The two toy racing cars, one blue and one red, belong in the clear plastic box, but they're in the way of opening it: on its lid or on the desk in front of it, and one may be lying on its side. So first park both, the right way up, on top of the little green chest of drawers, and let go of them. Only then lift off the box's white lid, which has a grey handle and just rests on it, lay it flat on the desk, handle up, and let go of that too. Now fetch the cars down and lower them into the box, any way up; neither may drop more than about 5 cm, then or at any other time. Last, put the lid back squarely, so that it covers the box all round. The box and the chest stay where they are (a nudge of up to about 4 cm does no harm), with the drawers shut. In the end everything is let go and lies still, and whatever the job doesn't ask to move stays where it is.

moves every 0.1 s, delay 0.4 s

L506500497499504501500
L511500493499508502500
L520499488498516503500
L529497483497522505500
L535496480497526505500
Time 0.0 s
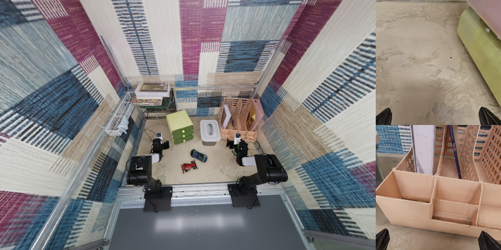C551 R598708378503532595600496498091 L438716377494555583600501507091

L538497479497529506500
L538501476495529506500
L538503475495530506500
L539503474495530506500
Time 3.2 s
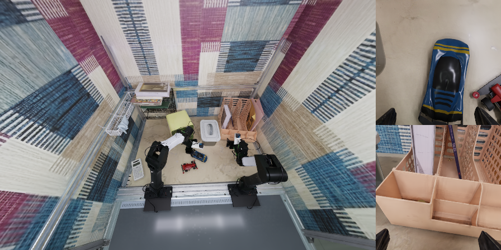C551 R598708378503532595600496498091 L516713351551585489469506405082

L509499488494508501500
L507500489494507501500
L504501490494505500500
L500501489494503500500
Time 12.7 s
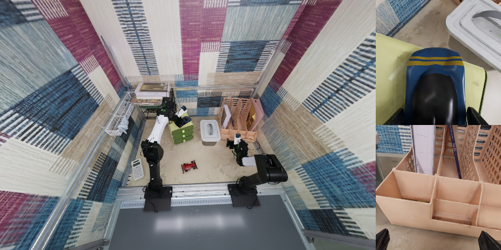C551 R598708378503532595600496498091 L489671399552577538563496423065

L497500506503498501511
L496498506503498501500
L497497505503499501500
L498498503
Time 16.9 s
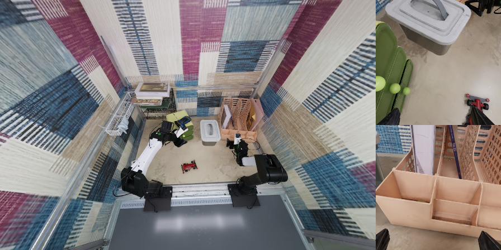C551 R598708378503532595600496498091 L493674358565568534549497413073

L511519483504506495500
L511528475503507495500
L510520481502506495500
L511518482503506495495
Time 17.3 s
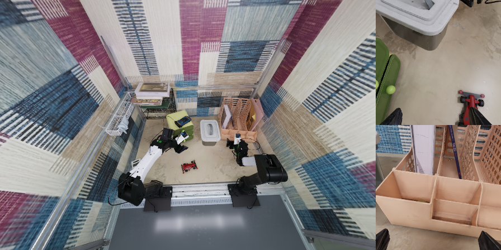C551 R598708378503532595600496498091 L495683349568566532545497411070

L511519481503505495495
L512526474502506495500
L510519481501505495500
L509517485501504495500
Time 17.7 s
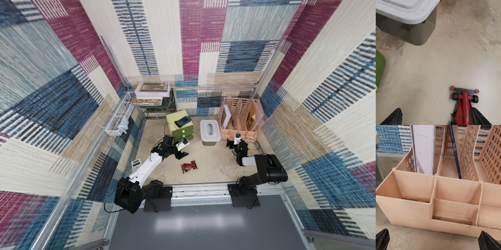C551 R598708378503532595600496498091 L496691341571564530540498409069

L509515486502504495500
L509517483501504495500
L509515484500504496500
L508511489500503496500
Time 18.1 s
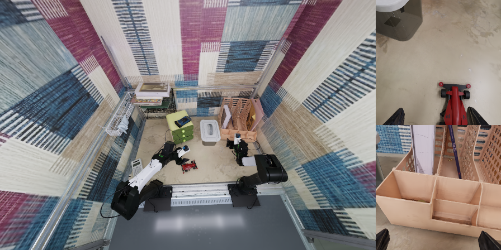C551 R598708378503532595600496498091 L497700333574562528536499407065

L507506494500502497500
L506505495500501497500
L506505495500501497500
L505507494
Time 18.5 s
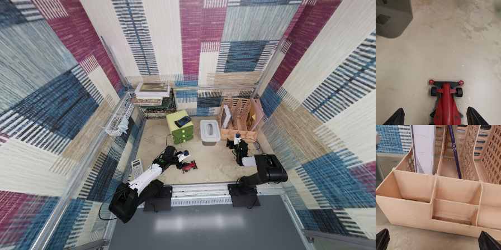C551 R598708378503532595600496498091 L499705328576560526532500405065

L504508494
L503508495499501499500
L503508496
L502507497
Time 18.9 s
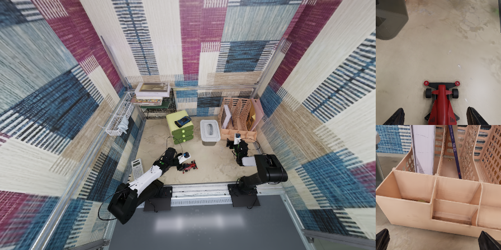C551 R598708378503532595600496498091 L500707325578558525530501405065

L502505498
L502503500
L502503501
L502503501
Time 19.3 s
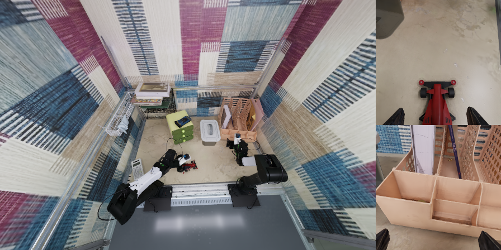C551 R598708378503532595600496498091 L500709323578557524529501404065

L501503501
L501504501
L500504500
L500503500
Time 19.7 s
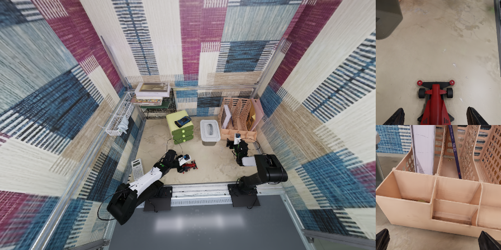C551 R598708378503532595600496498091 L501709323579557524529501404065

hold
hold
hold
L504510501
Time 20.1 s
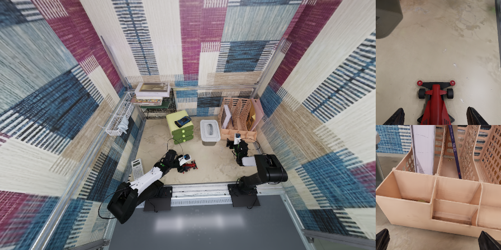C551 R598708378503532595600496498091 L501710323579557524529500404065

L508519503
L512531506
L515532511
L513524513504499497500
L510515514507498495500
L508504513508498494500
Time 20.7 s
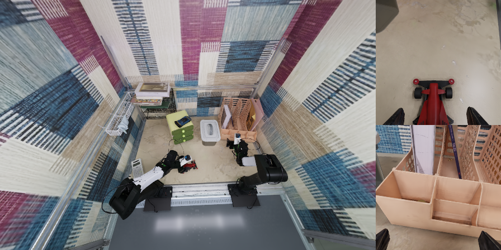C551 R598708378503532595600496498091 L502715322578559522529498404065

L506501511507499495500
L505498508505500496500
L503497506504500497500
L502496504503500498495
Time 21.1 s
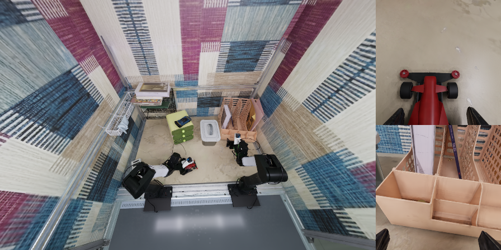C551 R598708378503532595600496498091 L504728323576561520529495404065

L501497502502500499495
L501498501501500499492
L500499501501500500492
L500499501500500500492
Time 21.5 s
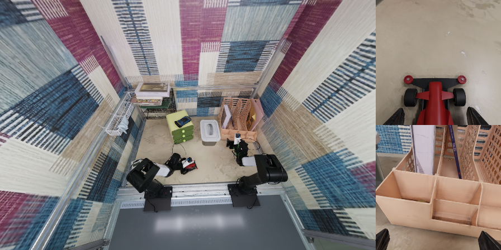C551 R598708378503532595600496498091 L505728325578558523529499404064

L500500501500500500492
L500500501500500500492
L500499500500500500492
L500500500500500500492
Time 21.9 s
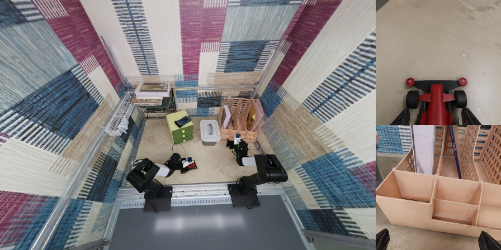C551 R598708378503532595600496498091 L506728325579557524529499404053

L500500500500500500492
L500500500500500500492
L500500500500500500495
L500500500500500500495
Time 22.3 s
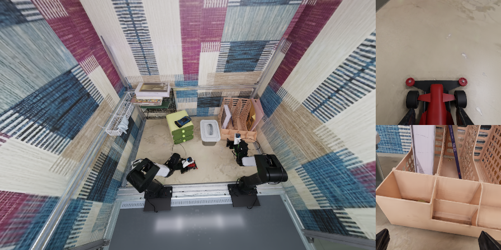C551 R598708378503532595600496498091 L506728325579557524529499404042

L500490500500500500506
L499481500
L494469499
L490462499
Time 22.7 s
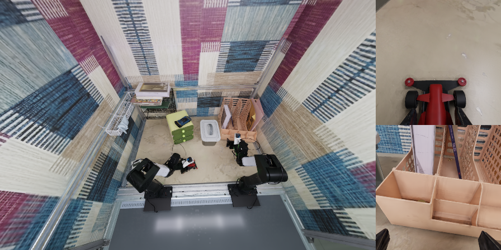C551 R598708378503532595600496498091 L506728325579557524529499404040

L488467497
L487477493497502502500
L491492491495503503500
L495498492495503502500
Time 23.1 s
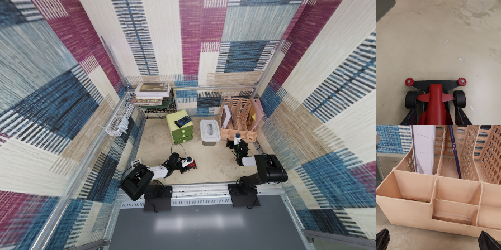C551 R598708378503532595600496498091 L505721325579556525530501405040

L500498495497503500500
L502494498499503499500
L503492501501502498500
L503491501501502498500
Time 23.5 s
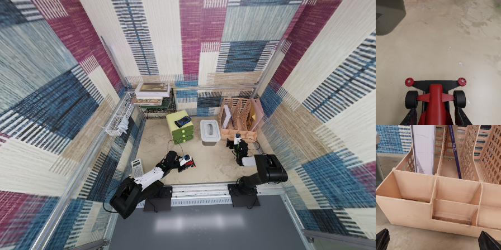C551 R598708378503532595600496498091 L501714324578557526531501405040

L503491502501502498500
L503492502
L502495501
hold
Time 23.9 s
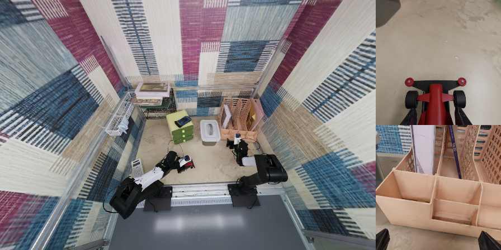C551 R598708378503532595600496498091 L500716323577559524530498405040

hold
hold
hold
R493491500497500500500 L495491507500499500500
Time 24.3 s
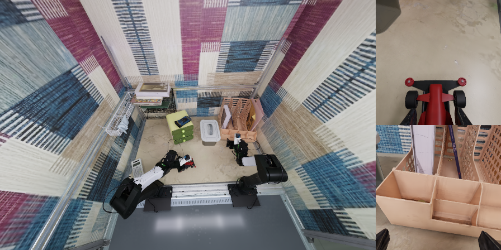C551 R598708378503532595600496498091 L501713324579557523529499404040

R485481499493500501500 L490482513500498500500
R473464500488500501491 L483465524501496500500
R467455501483501501491 L479456528500496500500
R463464499474503501488 L475454528498497501500
R463479496467505500493 L474456525496498501500
R463493495462506499489 L474461521494499502500
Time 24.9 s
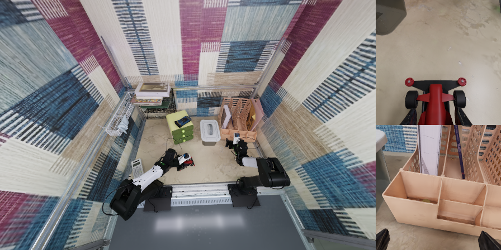C551 R594704378501534594600495500089 L499709327578557526532499405040

R462499496461506498492 L474464520492499502500
R468506497463506497488 L478470516492499501500
R473509497467506497492 L482474513492500500500
R478509496471506497500 L485479509492500500500
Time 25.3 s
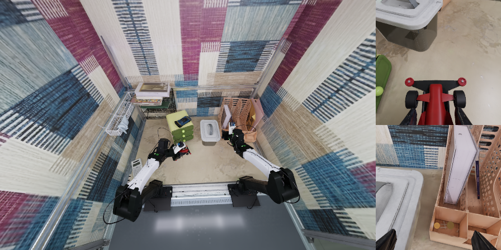C551 R577680383496543590600499505075 L491690342576554536540505408040

R488510493478505497500 L491489504492501500500
R487508495480504497493 L491487506493500500500
R484506499481503497493 L489484509493499499500
R474501507481502498500 L485477516495498499500
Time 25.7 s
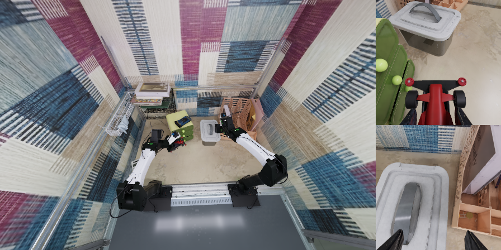C551 R562675388497567574600500504062 L482675351574555539543505410040

R480505502484502499500 L489484511495499499500
R488509495485502499500 L491485509495499499500
R493511491486502498500 L490484510493499499500
R490507497488501498500 L486477517494498499500
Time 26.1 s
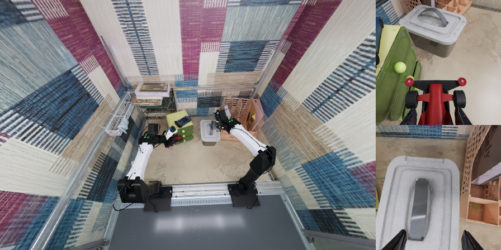C551 R555673391499578563600500502055 L478668356573556539545503411040

R491507497490501499500 L489485513495499499500
R496510494491500498500 L490488512494499498500
R501510491493501498500 L490488513493499498500
R502508493495501498500 L487481521493498498500
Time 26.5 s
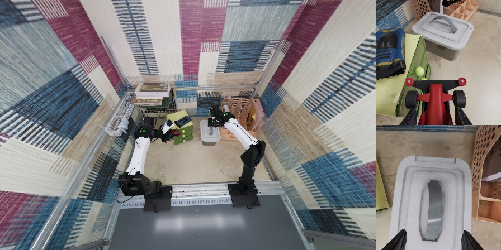C551 R550672394499584555600500501055 L474659362572556542548504412040

R501506495496501499500 L491488515494498498500
R500506496497500499500 L494495518493498498500
R499505497 L496499523492497498500
R499504499 L494496536493496498500
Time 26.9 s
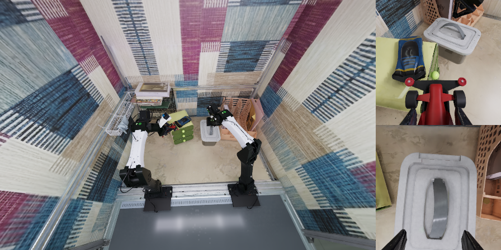C551 R548673394500586551600500501055 L469650369570555544551504414040

R499503499 L495502527493496498500
L498512528492495498500
L501519530491495498500
L502520541493494499500
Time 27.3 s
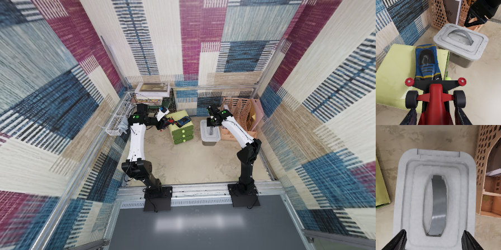C551 R548674393501587549600499501055 L466643377570555546553505415040

L501520535494495500500
L505525535495495500500
L507526536496494501500
L510527542498494501500
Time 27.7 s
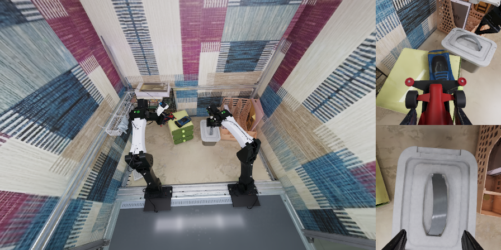C551 R548675392501588548600499501055 L465642386569554548555503417040

L507524536498495501500
L506526538498494501500
L506526540499494501500
L509527545500494501500
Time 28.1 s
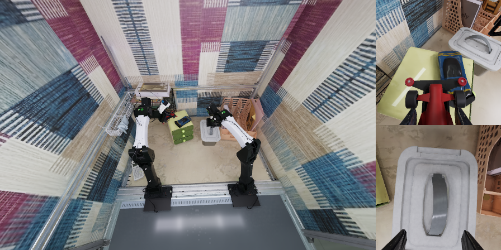C551 R548675392501588548600499501055 L466648395568556548558499419040

L508524536499495501500
L508527532499495501500
L506526528499495501500
L507525528500495501500
